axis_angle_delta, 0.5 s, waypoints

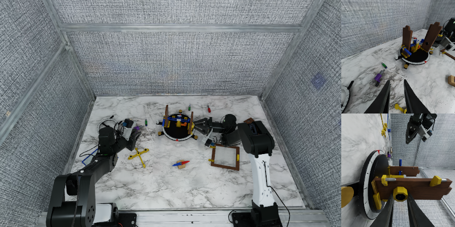R 446 -73 87, 13 99 1, -4 -1 100, 25. L 368 222 139, 76 -54 -36, -58 -82 -1, 28. Camera -119 60 885, 63 0 -78, -1 -100 0

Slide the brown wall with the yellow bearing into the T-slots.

right position: 1.8 -0.1 -0.1; rotation: -0.18 0.86 -0.48 1.0; gripper: 1.1
left position: 0.0 0.0 0.0; rotation: -0.23 0.96 -0.13 0.1; gripper: 2.9
